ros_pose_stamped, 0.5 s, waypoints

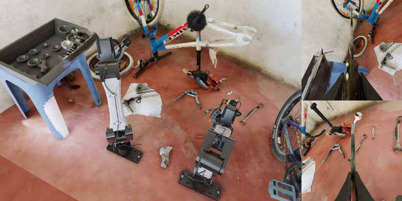R 367 -189 136, 85 23 -48, 3 -92 -38, 9. L 188 339 466, 77 51 -39, 11 -71 -70, 33. Camera -431 -162 983, 62 30 -72, 43 -90 -1
right_pose: {position: {x: 0.3670, y: -0.1886, z: 0.1359}, orientation: {x: -0.857, y: 0.080, z: -0.476, w: 0.179}}
right_gripper: {position: 0.0094}
left_pose: {position: {x: 0.1881, y: 0.3387, z: 0.4656}, orientation: {x: -0.826, y: 0.115, z: -0.416, w: 0.364}}
left_gripper: {position: 0.0330}

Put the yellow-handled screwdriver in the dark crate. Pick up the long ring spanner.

right_pose: {position: {x: 0.3656, y: -0.1570, z: 0.1730}, orientation: {x: -0.821, y: 0.067, z: -0.523, w: 0.219}}
right_gripper: {position: 0.0000}
left_pose: {position: {x: 0.1584, y: 0.3609, z: 0.5372}, orientation: {x: -0.777, y: 0.103, z: -0.409, w: 0.468}}
left_gripper: {position: 0.0000}
